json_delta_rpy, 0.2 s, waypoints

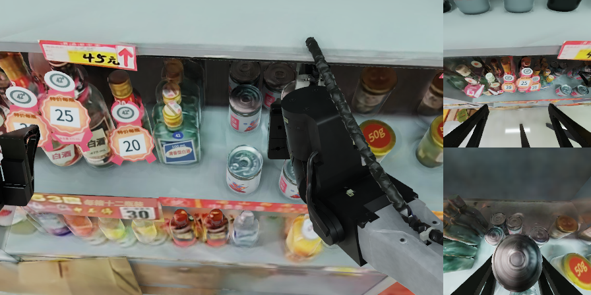R 339 -89 149, 87 6 -50, 6 -100 -2, 52. L 189 247 306, 84 -2 -54, -3 -100 -1, 93. Camera -34 0 718, 47 2 -88, 5 -100 0

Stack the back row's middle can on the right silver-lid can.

{"right": {"position": {"x": -30.8, "y": -10.8, "z": 11.7}, "rotation": {"roll": -0.6, "pitch": 3.8, "yaw": -1.5}, "grip": 0.12}, "left": {"position": {"x": 0.0, "y": -0.1, "z": 0.1}}}
